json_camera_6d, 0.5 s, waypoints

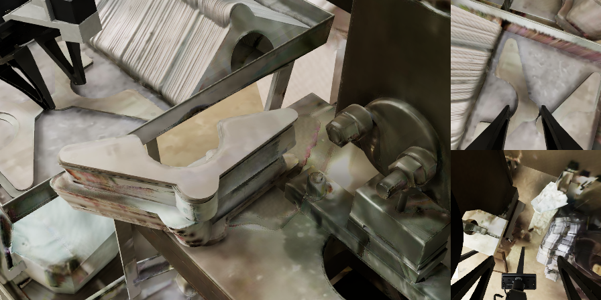R 414 30 196, 22 33 92, 88 34 -33, 93. L -176 -67 699, 46 80 37, -51 59 -63, 48. Camera 460, 0 -71 -70
{"right": {"position": [0.414, 0.030, 0.196], "rotation": [0.426, -0.879, 0.215, 0.878, 0.344, -0.332], "gripper": 0.093}, "left": {"position": [-0.176, -0.067, 0.699], "rotation": [0.721, -0.098, -0.685, -0.514, 0.587, -0.626], "gripper": 0.048}}

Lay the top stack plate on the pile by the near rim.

{"right": {"position": [0.414, 0.030, 0.196], "rotation": [0.425, -0.879, 0.215, 0.878, 0.344, -0.332], "gripper": 0.093}, "left": {"position": [-0.169, -0.090, 0.668], "rotation": [0.736, -0.118, -0.667, -0.480, 0.604, -0.637], "gripper": 0.057}}
